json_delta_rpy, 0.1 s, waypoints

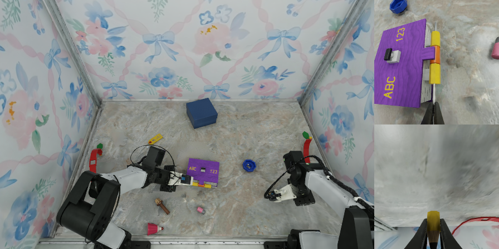R 182 -373 43, 2 -42 -91, 100 4 0, 16. L 245 88 39, 11 -73 -68, -94 15 -31, 3. Camera -119 70 881, 62 0 -78, 0 -100 0

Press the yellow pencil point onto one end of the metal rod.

{"right": {"position": {"x": 2.5, "y": 38.0, "z": 26.7}, "rotation": {"roll": 11.6, "pitch": 1.3, "yaw": -2.1}, "grip": 0.09}, "left": {"position": {"x": -0.5, "y": -0.4, "z": -0.1}, "rotation": {"roll": -0.3, "pitch": 0.1, "yaw": 0.2}, "grip": 0.00}}
